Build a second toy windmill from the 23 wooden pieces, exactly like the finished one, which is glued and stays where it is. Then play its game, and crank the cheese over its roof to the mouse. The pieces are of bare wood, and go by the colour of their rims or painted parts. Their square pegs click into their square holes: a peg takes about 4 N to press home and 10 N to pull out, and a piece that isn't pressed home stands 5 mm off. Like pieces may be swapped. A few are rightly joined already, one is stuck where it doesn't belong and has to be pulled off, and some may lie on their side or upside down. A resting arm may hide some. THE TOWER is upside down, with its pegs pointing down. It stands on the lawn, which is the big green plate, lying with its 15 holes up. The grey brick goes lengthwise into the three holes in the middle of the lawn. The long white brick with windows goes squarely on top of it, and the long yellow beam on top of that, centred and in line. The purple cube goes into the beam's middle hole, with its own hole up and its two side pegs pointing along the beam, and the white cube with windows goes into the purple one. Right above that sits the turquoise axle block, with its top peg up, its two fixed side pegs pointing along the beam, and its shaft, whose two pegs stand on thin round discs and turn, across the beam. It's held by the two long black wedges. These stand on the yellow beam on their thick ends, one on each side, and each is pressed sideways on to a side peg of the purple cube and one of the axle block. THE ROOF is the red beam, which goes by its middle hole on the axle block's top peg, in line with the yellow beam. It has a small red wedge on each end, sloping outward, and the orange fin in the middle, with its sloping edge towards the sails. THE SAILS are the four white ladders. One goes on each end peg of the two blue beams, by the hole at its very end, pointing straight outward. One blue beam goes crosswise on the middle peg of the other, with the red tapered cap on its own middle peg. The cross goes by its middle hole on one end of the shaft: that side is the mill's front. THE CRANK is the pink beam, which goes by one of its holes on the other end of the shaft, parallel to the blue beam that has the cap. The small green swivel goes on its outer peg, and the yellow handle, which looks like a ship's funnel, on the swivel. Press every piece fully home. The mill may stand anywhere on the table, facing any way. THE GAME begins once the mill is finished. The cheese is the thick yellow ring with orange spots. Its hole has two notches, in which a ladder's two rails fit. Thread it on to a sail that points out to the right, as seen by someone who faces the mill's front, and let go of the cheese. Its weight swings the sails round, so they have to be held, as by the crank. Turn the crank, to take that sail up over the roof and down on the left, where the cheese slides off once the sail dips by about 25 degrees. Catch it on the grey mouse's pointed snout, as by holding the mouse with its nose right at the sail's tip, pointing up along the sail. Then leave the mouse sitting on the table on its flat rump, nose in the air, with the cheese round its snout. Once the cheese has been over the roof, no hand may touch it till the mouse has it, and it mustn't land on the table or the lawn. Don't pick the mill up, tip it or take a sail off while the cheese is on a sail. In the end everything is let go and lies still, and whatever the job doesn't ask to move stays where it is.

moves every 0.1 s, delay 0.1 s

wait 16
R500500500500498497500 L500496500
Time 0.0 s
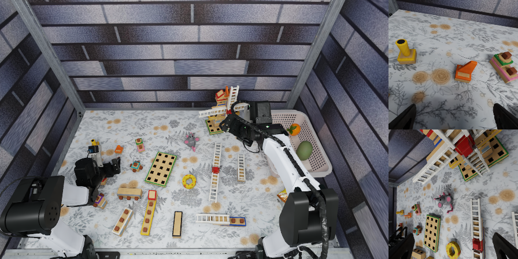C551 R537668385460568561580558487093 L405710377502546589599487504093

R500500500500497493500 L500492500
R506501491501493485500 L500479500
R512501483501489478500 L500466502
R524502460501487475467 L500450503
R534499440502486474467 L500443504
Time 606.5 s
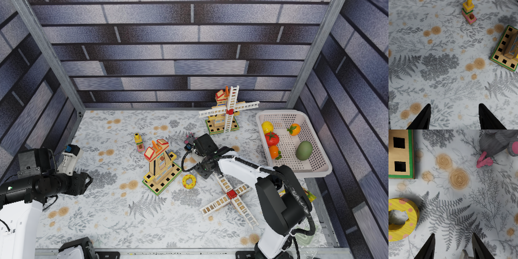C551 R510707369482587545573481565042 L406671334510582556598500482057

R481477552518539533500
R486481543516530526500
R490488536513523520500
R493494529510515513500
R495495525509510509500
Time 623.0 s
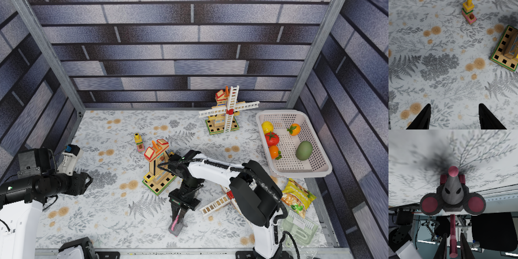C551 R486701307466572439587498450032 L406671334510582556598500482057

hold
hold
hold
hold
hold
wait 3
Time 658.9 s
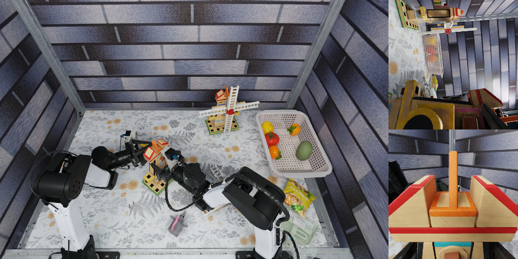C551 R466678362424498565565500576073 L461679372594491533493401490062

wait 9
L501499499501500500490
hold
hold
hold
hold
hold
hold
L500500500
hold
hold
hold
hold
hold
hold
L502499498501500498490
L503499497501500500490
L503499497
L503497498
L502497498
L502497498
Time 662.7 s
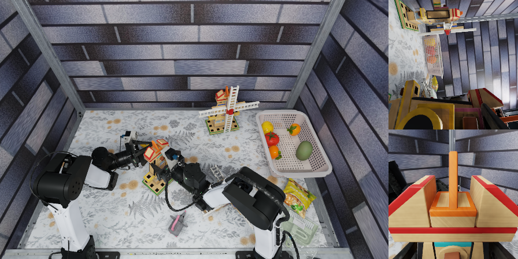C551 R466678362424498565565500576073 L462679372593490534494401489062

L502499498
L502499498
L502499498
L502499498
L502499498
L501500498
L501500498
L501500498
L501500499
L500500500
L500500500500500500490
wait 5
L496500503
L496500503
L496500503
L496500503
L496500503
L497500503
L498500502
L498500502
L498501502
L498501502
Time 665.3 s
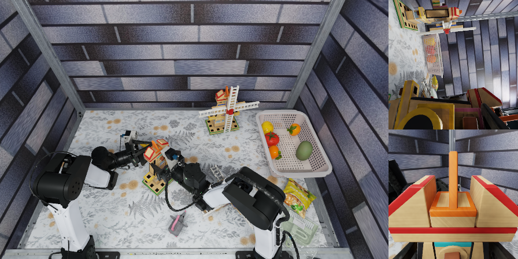C551 R466678362424498565565500576073 L462679372594490533494401489062

L498501502
L498501503
L498501502
L499501503
L499500503
L499501503
L499500502
L500500501500500500490
L500500500
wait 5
L498500501
hold
hold
L499500502
L499500502
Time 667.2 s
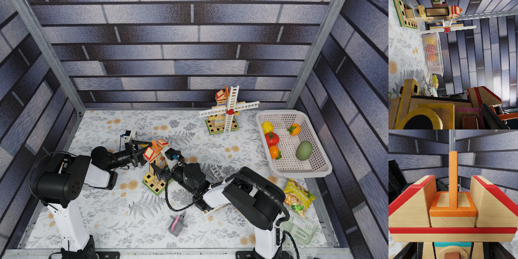C551 R466678362424498565565500576073 L461679372594490532494401488062

L499500502
L499500502
L499500502
L499500502
L499500502
L499500502
L499500502
L499500502
hold
L500500500
L500500499
hold
hold
hold
hold
hold
L500501500
hold
hold
hold
hold
hold
hold
L500500500
hold
hold
hold
hold
hold
hold
L500501501
hold
hold
hold
hold
hold
hold
L500500500
hold
hold
hold
hold
hold
hold
L500501500
hold
hold
hold
hold
hold
hold
L500500500
hold
hold
hold
hold
hold
hold
L500501500
hold
hold
hold
hold
hold
hold
L500500500
hold
hold
hold
hold
hold
hold
L500501500
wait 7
L500500500
hold
hold
hold
hold
hold
L500501500500499499490
hold
hold
hold
hold
hold
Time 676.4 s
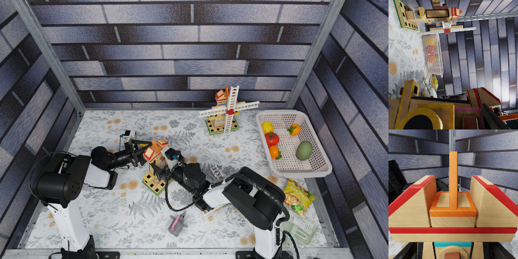C551 R466678362424498565565500576073 L461679372594490533494401489062

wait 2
L500499500501500500490
L500498499
L500498499
L500498499
L500497500
L500497500
L500497500
L500497500
L500497500
L500497500
L500497500
L500498500
L500498500
L500497499
L500498499
L502498498502501498490
L504498496502500500490
L503498497
L502498497
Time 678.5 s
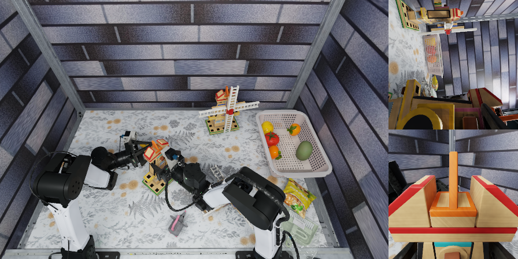C551 R466678362424498565565500576073 L461680372594491534494401491063

L502497498
L502497498
L502497497
L502497497
L502497497
L502497497
L502497497
L502496498
L501496499
L501496499
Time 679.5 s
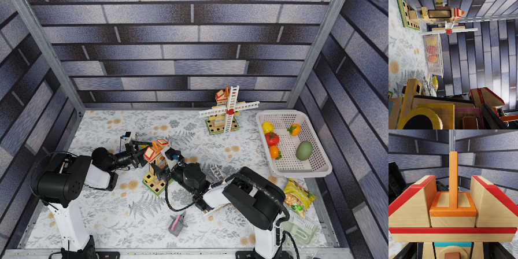C551 R466678362424498565565500576073 L462680372594491534494401491063

L501496499
L500497499
L500499499501500500490
L500500500
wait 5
L496497504
L496497504
L496497503
L498497503
L498497503
L498497503
L498497503
L498497503
L498498502
hold
hold
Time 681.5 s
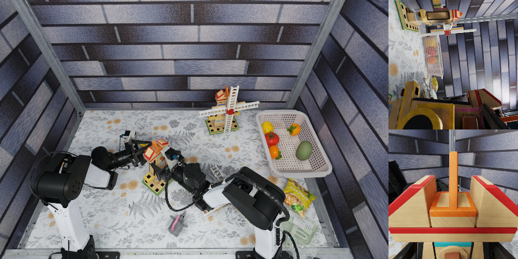C551 R466678362424498565565500576073 L461679373593490534494401489063

hold
hold
L500500500
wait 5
L499501499497501501490
L498502498494501501490
L498503498494501501490
L499503499494501501490
L499503499494501501490
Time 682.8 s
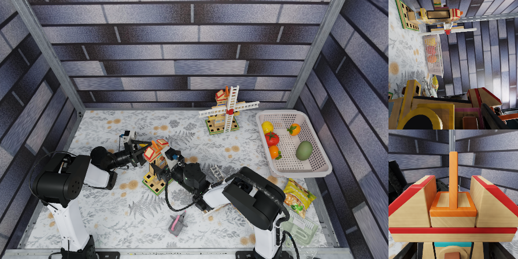C551 R466678362424498565565500576073 L461680372594491533494401490063

L500502499494500501490
L500502499494500501490
L500502500494500501490
L500503499493500501490
L500503500493500501490
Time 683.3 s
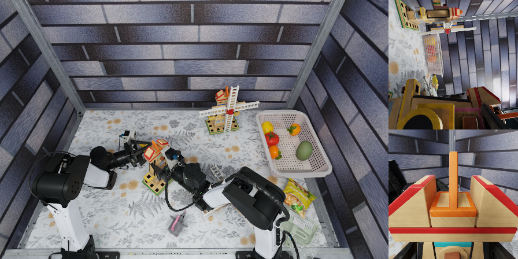C551 R466678362424498565565500576073 L460679372594491533494401489063

L500503500493500501490
L500504500493500501490
L500504500493500501490
L500504500493500501490
L500504500493500501490
L500504500493500501490
L500506500493500501490
L500509501491500501490
L500513502490500501490
L500514502490500501490
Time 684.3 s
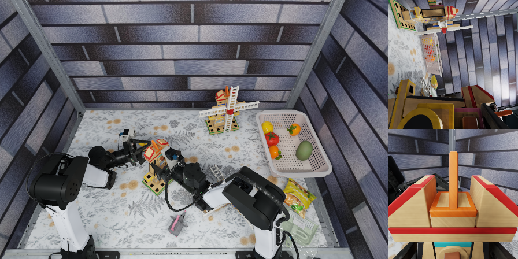C551 R466678362424498565565500576073 L461677371594490532494401487063

L500514502490500501490
L500514502490500501490
L500514502490500501490
L500514502490500501490
L500514502490500501490
L500514502490499501490
L500513503490499501490
L500512502491499501490
L500510502493499501490
L500509502494499501490
L500509501494499501490
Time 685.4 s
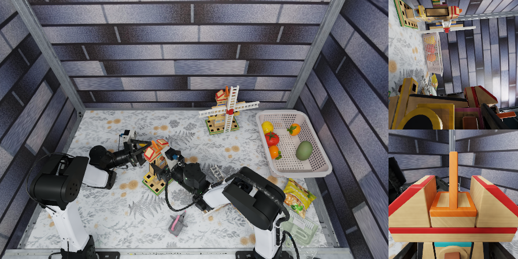C551 R466678362424498565565500576073 L461678371594491532494401490063

L500508501494499501490
L500508501494499501490
L500508501494499500490
L500508502494499500490
L500509502494499500490
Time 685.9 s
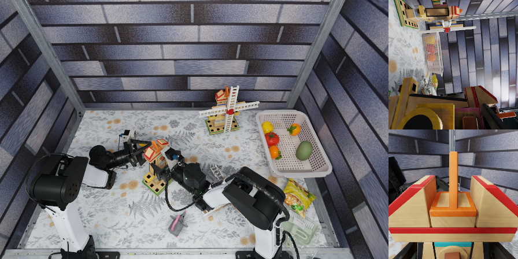C551 R466678362424498565565500576073 L461678371594492533494401491063

L500509502494499500490
L500508502494499500490
L500509502494499500490
L500509502494499500490
L500508502494499500490
L500508502494499500490
L500509502494499500490
L500509502494499500490
L500509502494499500490
L500508502494499500490
L501508502495499500490
L501508501495499500490
L501508501495499500490
L500508502495499500490
L500507502495499500490
L501507502495499500490
L501507502495499500490
L501507502495499500490
L500507502495499500490
L500508502495499500490
L500507502495499500490
L501507502495499500490
L501507501495499500490
L500507501495499500490
L500507501495499500490
L500506502496499500490
L501506502496499500490
L501506501496499500490
L500506501496500500490
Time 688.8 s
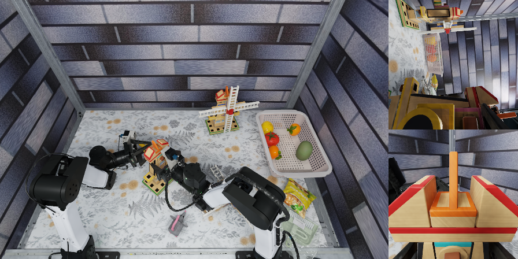C551 R466678362424498565565500576073 L460678372594492533494401491063

L500506501496500500490
L500506501496500500490
L501506501496500500490
L501506501496500500490
L501506501496500500490
L501506501496500500490
L501506501496500500490
L501506501496500500490
L500505501496500500490
L500504501
L500503501
